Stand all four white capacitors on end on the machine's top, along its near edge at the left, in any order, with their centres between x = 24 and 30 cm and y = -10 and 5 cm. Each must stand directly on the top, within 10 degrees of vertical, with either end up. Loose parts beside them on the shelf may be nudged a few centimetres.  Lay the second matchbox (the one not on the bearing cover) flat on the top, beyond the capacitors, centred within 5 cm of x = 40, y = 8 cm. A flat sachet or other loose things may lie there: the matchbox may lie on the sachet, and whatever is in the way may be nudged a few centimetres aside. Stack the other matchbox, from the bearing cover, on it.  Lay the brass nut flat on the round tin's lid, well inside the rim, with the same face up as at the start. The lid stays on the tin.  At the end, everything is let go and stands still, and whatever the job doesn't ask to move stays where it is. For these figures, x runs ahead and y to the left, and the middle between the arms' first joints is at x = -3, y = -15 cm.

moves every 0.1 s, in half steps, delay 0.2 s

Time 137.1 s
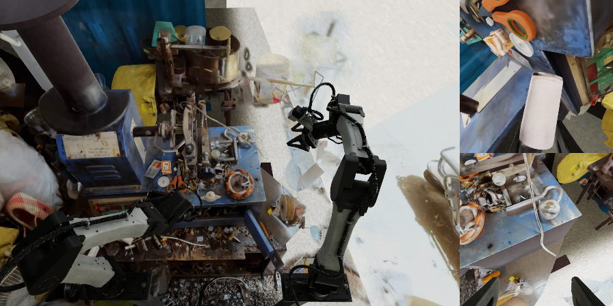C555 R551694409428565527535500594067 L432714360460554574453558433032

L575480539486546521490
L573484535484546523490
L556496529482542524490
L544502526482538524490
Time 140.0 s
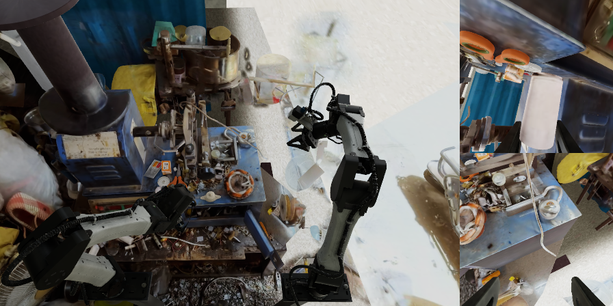C555 R551694409428565527535500594067 L436716364467555576418523448032

L517496514503502492490
L513492511503502494490
L509492509
L509492509
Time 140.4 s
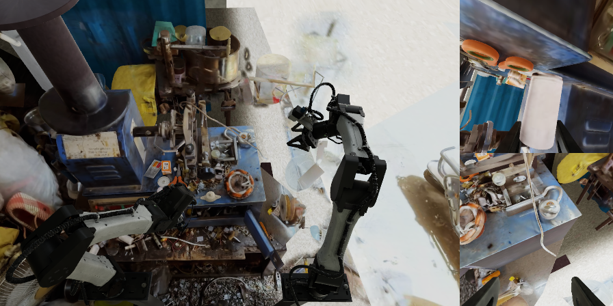C555 R551694409428565527535500594067 L438718365469557576418524449032

L507492509
L507490509
L507490509
L507490509
L507490509
L507490509
L507490509
L507490509
L507492507
L504496502
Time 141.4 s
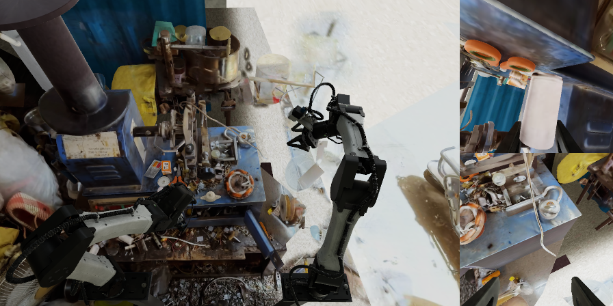C555 R551694409428565527535500594067 L438717366470557576418525449032

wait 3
L502508498
L502512496498500504490
L502514496
L505514494496500504490
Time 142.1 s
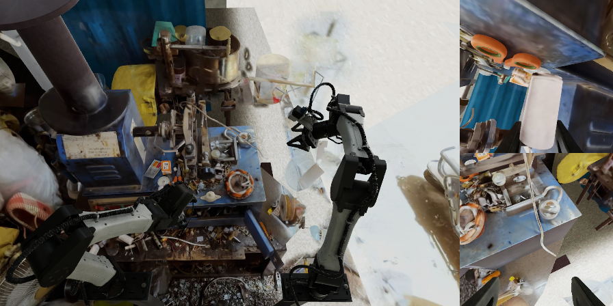C555 R551694409428565527535500594067 L439718366470557576418525449032

L505512494498500504490
L505508494
L503506494
L502502496
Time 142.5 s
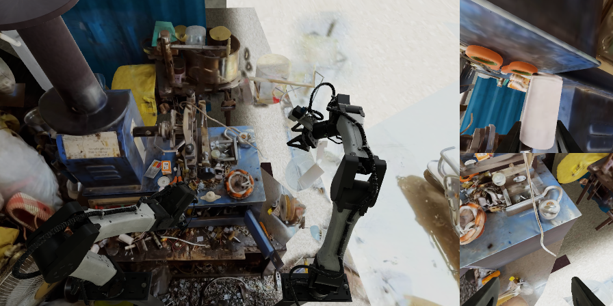C555 R551694409428565527535500594067 L439719366469558575417522448032

L502500496
L503500494
L503500494
L502500496
L502500496
L503500494
L503500494
L502500496
L503500494
L503500494
L503500494
L503500494
L502500496
L502500496
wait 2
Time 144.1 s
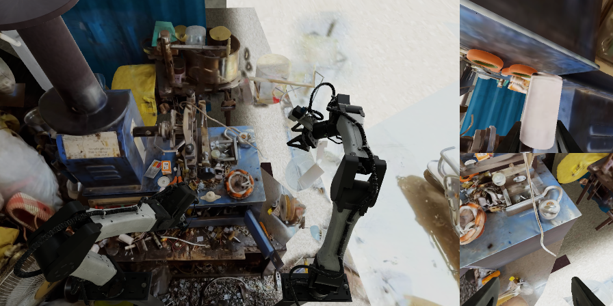C555 R551694409428565527535500594067 L439719366469558575417523449032

hold
hold
hold
L496500498
L496500498
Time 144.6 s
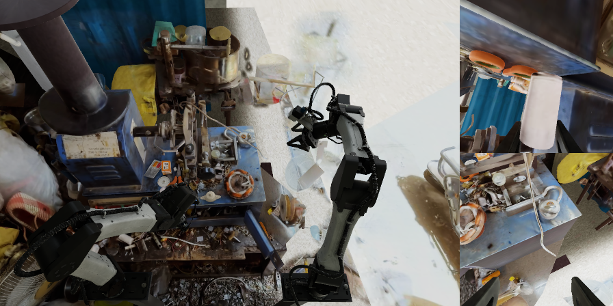C555 R551694409428565527535500594067 L440720366470558576417523449032

L494500497
L494500497
L494500497
L494500499
L494500499
L494500497
L496500498
L496500498
L494500497
L496500500
L496500500
L496500500
L496500500
L496500500
L496500498
L494506497498498504490
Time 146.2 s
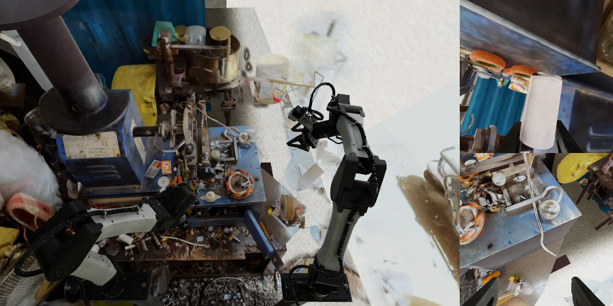C555 R551694409428564527535500594067 L439719366469558576417523449032

L494512497495500506490
L496514498495500506490
L496516498495500506490
L496510498
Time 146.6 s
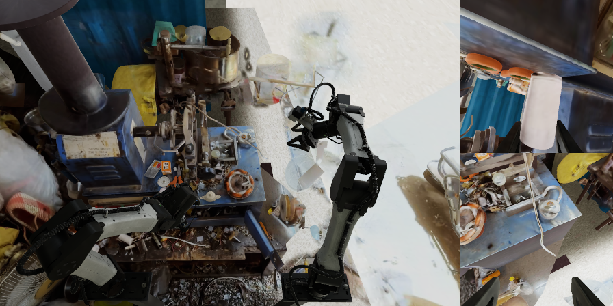C555 R551694409428564527535500594067 L439721365468558575417521448032

L496504498
L498504498498500502529
L498504498498500502529
L498504498498500502520
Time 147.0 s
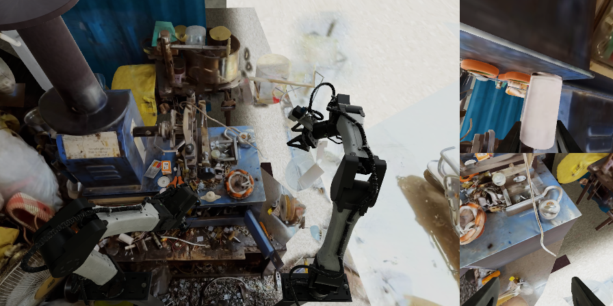C555 R551694409428564527535500594067 L439721366467558574417519448049

L496504496
L496504496
L498504496
L498504498
